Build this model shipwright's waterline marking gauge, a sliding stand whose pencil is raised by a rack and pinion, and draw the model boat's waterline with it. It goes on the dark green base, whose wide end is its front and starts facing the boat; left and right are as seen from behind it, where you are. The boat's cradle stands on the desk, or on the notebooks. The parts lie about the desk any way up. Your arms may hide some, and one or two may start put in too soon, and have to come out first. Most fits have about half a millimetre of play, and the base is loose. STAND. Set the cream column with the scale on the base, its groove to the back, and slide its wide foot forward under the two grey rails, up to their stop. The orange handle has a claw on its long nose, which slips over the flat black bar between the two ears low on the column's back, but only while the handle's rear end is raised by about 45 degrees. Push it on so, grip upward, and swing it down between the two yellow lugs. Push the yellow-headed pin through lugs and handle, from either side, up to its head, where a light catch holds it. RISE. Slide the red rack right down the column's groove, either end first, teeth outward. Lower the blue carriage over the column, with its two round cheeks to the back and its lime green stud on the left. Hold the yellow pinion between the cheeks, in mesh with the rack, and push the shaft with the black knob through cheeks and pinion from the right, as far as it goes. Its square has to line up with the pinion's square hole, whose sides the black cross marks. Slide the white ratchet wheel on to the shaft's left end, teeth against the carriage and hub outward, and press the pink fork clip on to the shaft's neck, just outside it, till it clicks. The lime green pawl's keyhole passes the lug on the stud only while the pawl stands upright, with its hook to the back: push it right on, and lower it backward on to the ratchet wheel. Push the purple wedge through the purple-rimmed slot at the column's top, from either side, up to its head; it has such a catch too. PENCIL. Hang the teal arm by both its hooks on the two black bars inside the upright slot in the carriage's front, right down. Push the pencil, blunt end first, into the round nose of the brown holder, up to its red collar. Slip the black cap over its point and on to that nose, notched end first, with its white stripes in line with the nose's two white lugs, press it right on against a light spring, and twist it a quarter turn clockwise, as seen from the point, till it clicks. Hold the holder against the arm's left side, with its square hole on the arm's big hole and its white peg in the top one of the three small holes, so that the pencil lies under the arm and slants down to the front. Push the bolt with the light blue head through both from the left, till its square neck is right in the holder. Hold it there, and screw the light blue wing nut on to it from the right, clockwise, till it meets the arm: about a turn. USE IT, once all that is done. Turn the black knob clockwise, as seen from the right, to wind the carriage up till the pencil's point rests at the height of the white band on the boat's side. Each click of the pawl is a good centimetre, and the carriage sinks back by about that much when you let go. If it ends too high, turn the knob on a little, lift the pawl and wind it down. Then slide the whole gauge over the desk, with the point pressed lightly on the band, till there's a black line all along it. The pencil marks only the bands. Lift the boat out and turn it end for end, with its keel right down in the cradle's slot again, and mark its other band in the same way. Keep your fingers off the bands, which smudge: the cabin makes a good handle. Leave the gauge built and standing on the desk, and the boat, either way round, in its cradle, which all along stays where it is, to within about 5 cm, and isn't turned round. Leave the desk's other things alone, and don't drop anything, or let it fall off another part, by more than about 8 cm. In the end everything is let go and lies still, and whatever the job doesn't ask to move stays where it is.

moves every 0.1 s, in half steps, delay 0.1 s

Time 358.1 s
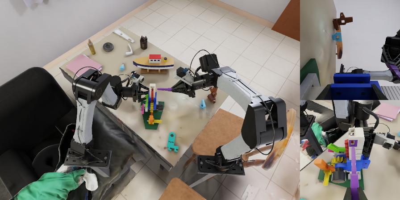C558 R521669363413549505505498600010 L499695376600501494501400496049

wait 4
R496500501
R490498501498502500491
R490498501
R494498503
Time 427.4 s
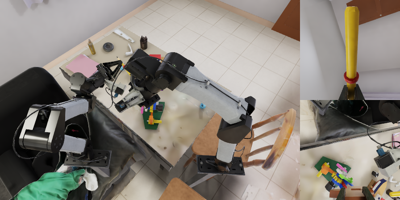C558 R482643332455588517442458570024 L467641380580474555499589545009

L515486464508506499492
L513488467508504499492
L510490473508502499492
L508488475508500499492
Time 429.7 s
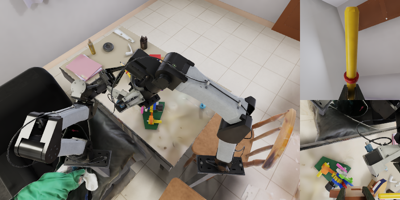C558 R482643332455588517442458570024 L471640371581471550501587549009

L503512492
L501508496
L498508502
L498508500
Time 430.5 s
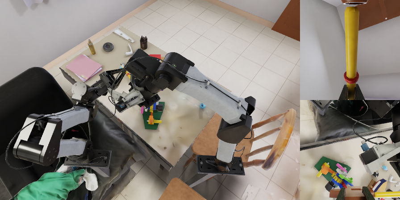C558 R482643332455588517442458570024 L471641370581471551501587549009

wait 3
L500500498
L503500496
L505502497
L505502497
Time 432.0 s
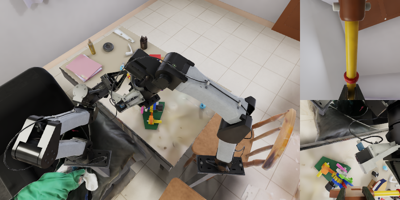C558 R482643332455588517442458570024 L472643368581471551500587549009

hold
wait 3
R498498502502500502490 L512508486500504500492
R495496505 L524516471500506502492
R495496503 L520514474
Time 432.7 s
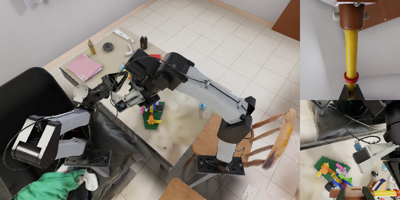C558 R482643333455588517443457570024 L475644366582472549501588548009

R498496502 L517512478502502500492
R498496502 L517512478
R498496502 L515510482
R498496502 L510508483
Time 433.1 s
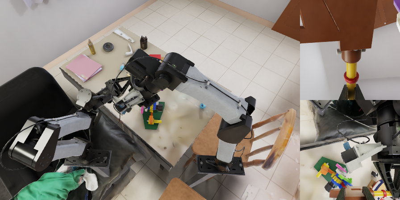C558 R482643333455588517443457570024 L478646362583472549502588548009

R497496504 L510506485502502500492
R497496504 L510506485
R496496501 L512506486
R496496501 L510506487
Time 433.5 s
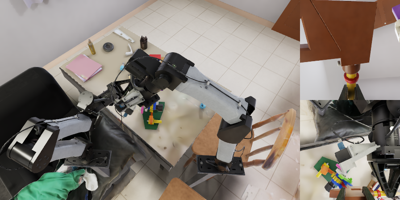C558 R482643333455588517443457570024 L479647360583472549502588548009

R496496501 L510506487
L510508485
L508510487
R496500501 L508510489
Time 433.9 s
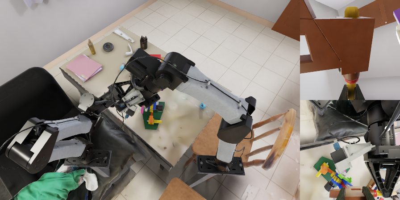C558 R482642333455588517443457570024 L480647359582471550502587549009

R495500503 L507510491499506504492
R495502503 L507510491499506504492
R496502501 L507510491499506504492
R496502501 L507510491499506504492
R496502501 L507510491499506504492
R497502504 L507510491499506504492
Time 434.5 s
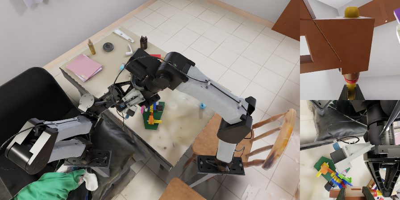C558 R482642333455588517442457570024 L480647359581471550502587549009

L507508493499506504492
L509506493500506502492
L507506493500506502492
L507506493500506502492
L507506493500506502492
L507506493500506502492
L507506493500506502492
L507506493500506502492
L507506493500506502492
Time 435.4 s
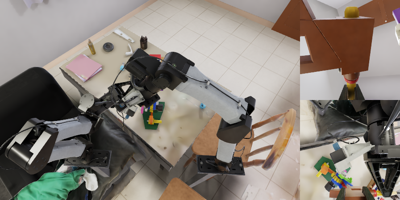C558 R482643333455588517443457570024 L480647359581471550501587549009

L507504493
L507504493
L507504493
L507504493
L503502496500502502514
R500500500 L500500500500500500500
L500500500500500500496
R511508495 L495496505500496498487
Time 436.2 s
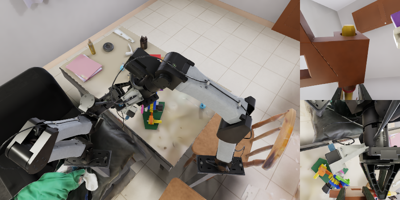C558 R481642333453587518443455569024 L481648358583471548502587550015

R511506495 L495500507498496498508
R511506495 L495500509498496498508
R509502495 L495496509498494498506
R509502495 L488490514499490496500
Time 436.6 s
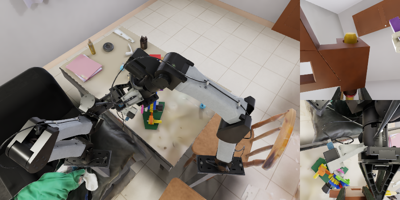C558 R481642333454587518442455568024 L482649356585473545502587549021

R509502495 L486488516499488494500
R509502495 L486488516499488494500
R507502495 L488488516499490494500
R507500495 L488488512501490496500
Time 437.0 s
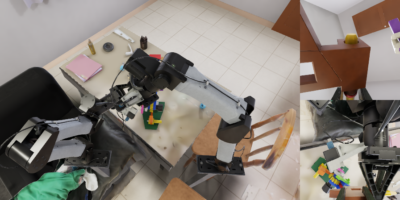C558 R481643333454587518442456569024 L481649357584473547501587549022

R505498497 L467496502499492496500
R505496497 L447502489499494494500
R503496496 L442510496491494493500
R500496498 L453514502483498492500
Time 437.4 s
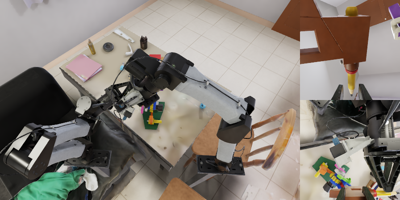C558 R482643333455587518442456569024 L474649358579470554500588548022

L464508525474496484540
L466508544467492479540
L463506562461488474523
L458498573462484470506
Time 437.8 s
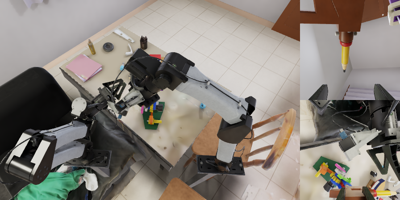C558 R482643333455587518443456569024 L467651363573473562505593536064

L453488578464482467500
L449480580467480463500
L445482579467478461500
L443486579469478461500
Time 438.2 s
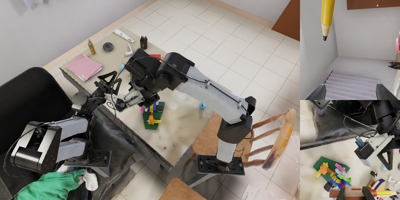C558 R482643333455587518443456569024 L460653374561477575516597517066

L447486577469480461500
L451488576469484461500
L467488576467488463500
L483490576464494465500
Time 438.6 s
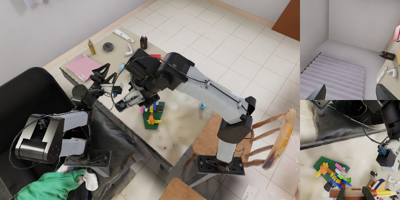C558 R482643333455587518443456569024 L452655386549484586531595500066

L498488574464498465500
L504486573466500465500
L507486570464500467500
L511488566464500467500
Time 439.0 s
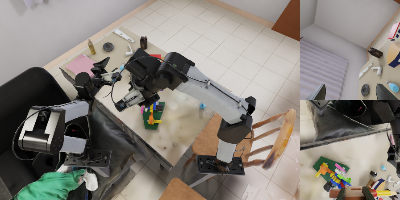C558 R482642333454587518443456569024 L452658397546499589545587478066

L512486562466498467500
L512488562464496467500
L514490558464496467500
L516486557466494467500
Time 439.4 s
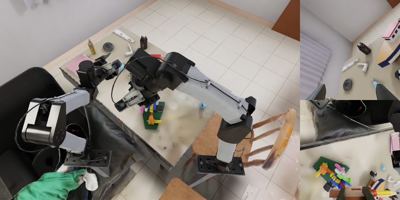C558 R482642333454587518443456569024 L453661406543514589557572461066

L517488553466494467500
L517490551464492467500
L516490547464490469500
L518488545466490469500
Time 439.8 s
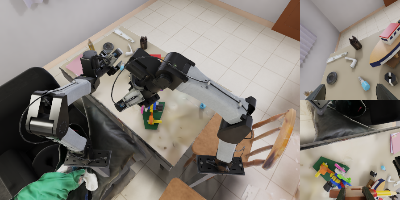C558 R482642333454587518443456569024 L454664413541530586568553449066

L518488543466488469500
L517490541466486469500
L519498537466484471500
L522502533465482473500
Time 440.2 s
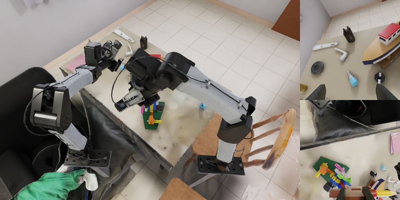C558 R482642333454587518443456569024 L455667417538545581578531446066

L528518528465480477500
L533532527465478479500
L537546523466474483500
L538554519464472485500
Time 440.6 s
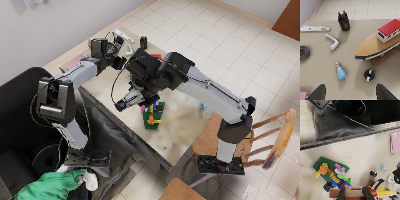C558 R482642333454587518443456569024 L459675419534560572585512450066

L537558513465470489500
L535556513467468491500
L533558509468466496500
L533556507470464498500
